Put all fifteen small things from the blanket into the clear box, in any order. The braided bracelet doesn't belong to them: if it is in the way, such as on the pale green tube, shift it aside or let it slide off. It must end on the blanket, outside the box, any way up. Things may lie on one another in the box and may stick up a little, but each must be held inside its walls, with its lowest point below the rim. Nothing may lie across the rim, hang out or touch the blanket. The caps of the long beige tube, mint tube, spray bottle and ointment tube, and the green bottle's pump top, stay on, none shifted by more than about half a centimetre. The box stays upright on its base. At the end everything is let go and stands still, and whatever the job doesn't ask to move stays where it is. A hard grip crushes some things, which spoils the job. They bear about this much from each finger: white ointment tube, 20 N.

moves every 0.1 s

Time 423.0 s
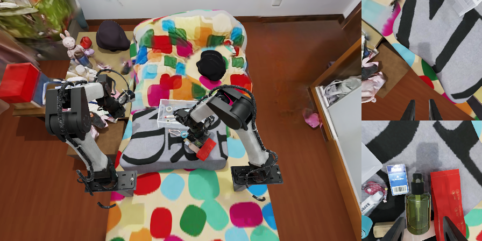C561 R525735353525597505574484435047 L424706371516598513567499426017

R494501503502500502500
R496500502
R498500500
hold
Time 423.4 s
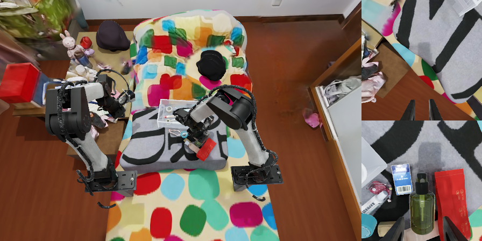C561 R524735353523597506574486434047 L424706371516598513567499426017

hold
hold
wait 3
R500507500
R500512500
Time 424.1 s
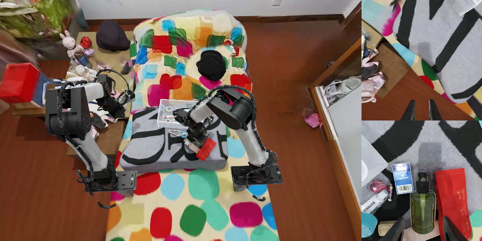C561 R524736353523597507575487435047 L424706371516598513567499426017

R500516500
R500515501
R498512502
R498510503
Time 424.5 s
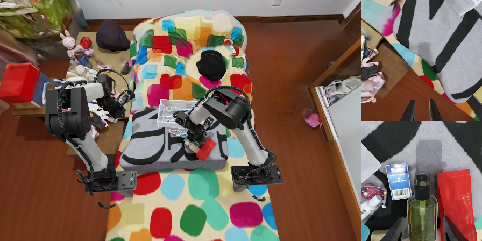C561 R525740353524597506574486435047 L424706371516598513567499426017

R498509502
R498509502
R498510502
R498508502
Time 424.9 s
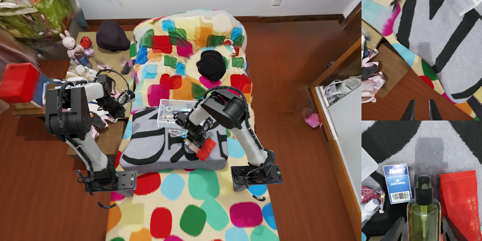C561 R524743353524597506574486435047 L424706371516598513567499426017

R498505502
R498502502
R498501502
hold
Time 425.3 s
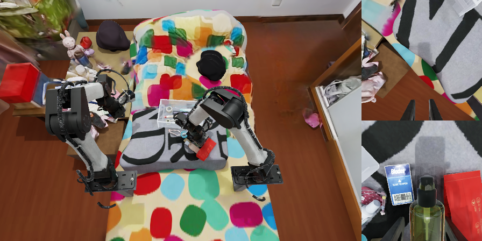C561 R524744353523597507575487435047 L424706371516598513567499426017

hold
hold
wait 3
R501500500501500500479
R501500500501500500479
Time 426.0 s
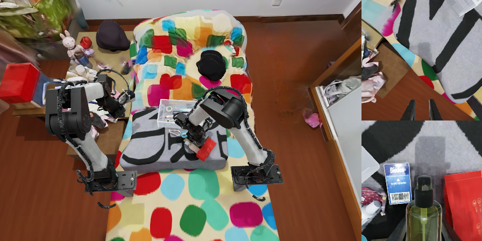C561 R524744353523597507575487435038 L424706371516598513567499426017

R501500500500500500489
R501500499500500500489
R501500499500500500489
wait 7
R500490501
R499480502
R499459502
R499438502
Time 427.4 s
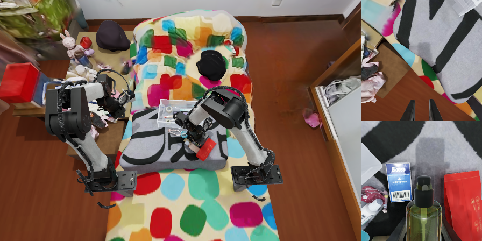C561 R523741354523597507575487435038 L424706371516598513567499426017

R500421502
R502416501499499499490
R502429516497493496490
R501441533495488493490
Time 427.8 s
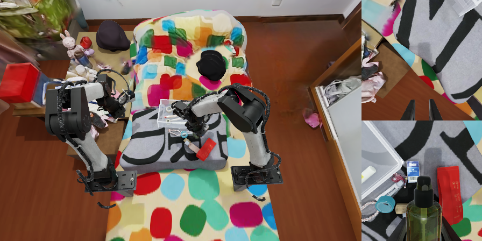C561 R520720357520597510576491436038 L424706371516598513567499426017

R501459543495485492490
R507474546494485491490
R513490539492484489490
R513497536491483488490
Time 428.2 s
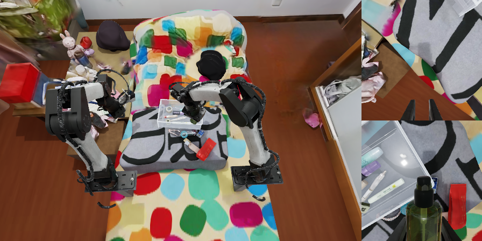C561 R517713373522597512583488445038 L424706371516598513567499426017

R509496538493483490490
R505494542494484492490
R505502541495484492490
R506511538495484492490
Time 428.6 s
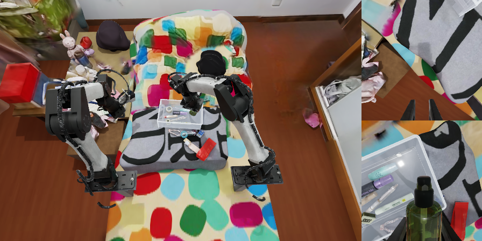C561 R516715387524596513589483457038 L424706371516598513567499426017

R508516531494485491490
R509525518494488493490
R509530510496492495490
R509534505497495497490
